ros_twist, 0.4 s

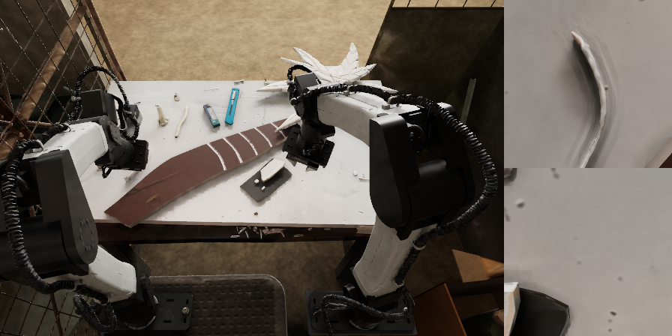R 322 -123 53, 10 5 -99, -40 -91 -8, 28. L 334 282 56, 42 1 -91, -6 -100 -4, 26. Camera -117 -8 705, 55 1 -84, 0 -100 -1

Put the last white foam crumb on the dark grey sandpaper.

right_twist: {linear: {x: 0.008, y: -0.117, z: -0.003}, angular: {x: -0.09, y: 0.01, z: 0.46}}
right_gripper: {position: 0.028}
left_twist: {linear: {x: 0.001, y: -0.002, z: 0.000}, angular: {x: 0.00, y: -0.01, z: 0.00}}
left_gripper: {position: 0.026}
